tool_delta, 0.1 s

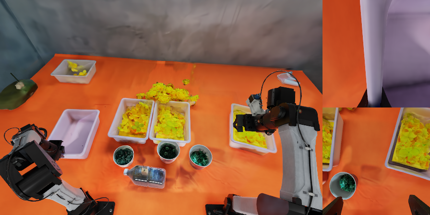R 379 517 364, 0 88 48, 100 1 -1, 92. L -497 756 324, 5 99 16, 1 -16 99, 13. Camera 834, 2 75 66, 100 -3 0

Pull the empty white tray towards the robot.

L504456485499503504496
